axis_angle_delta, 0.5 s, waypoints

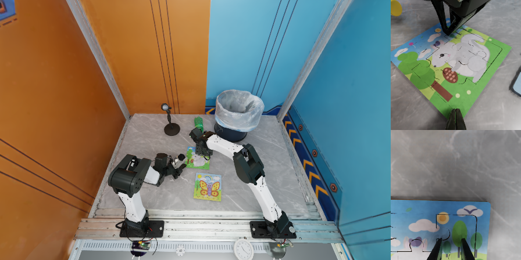R 415 3 20, 31 -3 -95, -10 -99 0, 19. L 325 122 17, 49 -71 -51, -83 -56 -2, 0. Camera -122 48 897, 64 1 -77, 1 -100 -1

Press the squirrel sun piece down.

right position: 0.0 -0.5 -1.6; rotation: -0.58 0.82 0.00 2.5; gripper: 0.6
left position: -0.8 0.5 -1.3; rotation: 0.38 0.89 0.26 3.9
